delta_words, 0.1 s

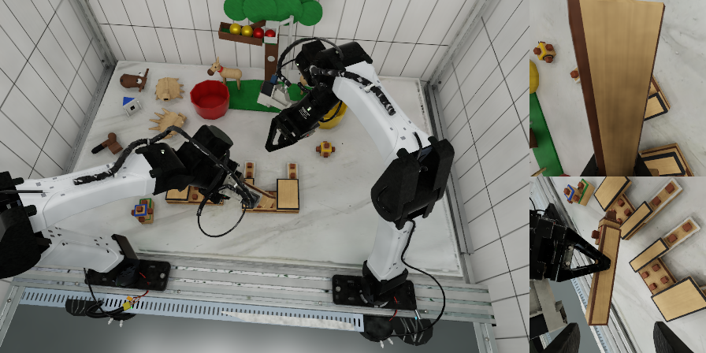R 32 605 415, -59 78 -21, 50 57 65, 56. L -58 700 362, 51 82 26, -45 51 -73, 22. Camera 847, 1 88 48, 100 -1 0

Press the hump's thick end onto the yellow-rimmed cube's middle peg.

R right 10 down 21 near 48 tipnear 14 cw 4 tipright 1 close 1 L right 14 up 21 away 3 tipaway 14 cw 9 tipright 2 close 22
